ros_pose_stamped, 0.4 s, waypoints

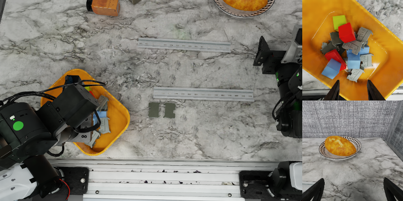R 369 -314 111, 98 -3 -18, -3 -100 0, 92. L 140 207 103, 31 0 -95, -5 -100 -2, 43. Camera 7 -6 712, 30 6 -95, 2 -100 -5
right_pose: {position: {x: 0.3688, y: -0.3136, z: 0.1107}, orientation: {x: 0.768, y: -0.011, z: 0.640, w: 0.011}}
right_gripper: {position: 0.0917}
left_pose: {position: {x: 0.1397, y: 0.2066, z: 0.1027}, orientation: {x: -0.988, y: 0.026, z: -0.154, w: 0.004}}
left_gripper: {position: 0.0426}

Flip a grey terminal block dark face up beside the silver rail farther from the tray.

right_pose: {position: {x: 0.3688, y: -0.3136, z: 0.1108}, orientation: {x: 0.768, y: -0.011, z: 0.640, w: 0.011}}
right_gripper: {position: 0.0918}
left_pose: {position: {x: 0.1436, y: 0.2051, z: 0.0905}, orientation: {x: -0.986, y: 0.027, z: -0.163, w: 0.009}}
left_gripper: {position: 0.0421}
